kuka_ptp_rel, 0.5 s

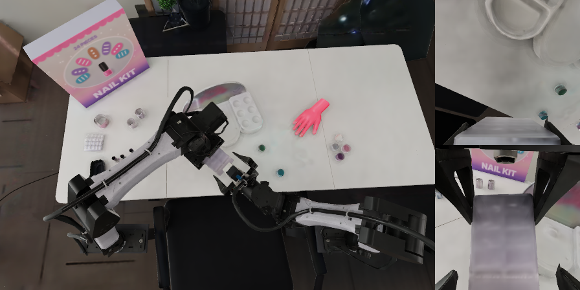R joints 71 105 44 43 26 -4, 228 26 120, 69 67 -27, 72 -67 19, 91. L joints -47 112 103 -70 7 -95, 265 79 144, 5 -22 -97, 72 -67 18, 66. Camera 51 46 898, 31 1 -95, 0 -100 -1

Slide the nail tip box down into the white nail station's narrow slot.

R: PTP_REL {A1 5.77, A2 -17.75, A3 8.32, A4 -47.90, A5 4.14, A6 13.19}
R: GRIP(91.8)
L: PTP_REL {A1 3.57, A2 5.92, A3 12.76, A4 -6.43, A5 -14.79, A6 15.52}
L: GRIP(55.3)
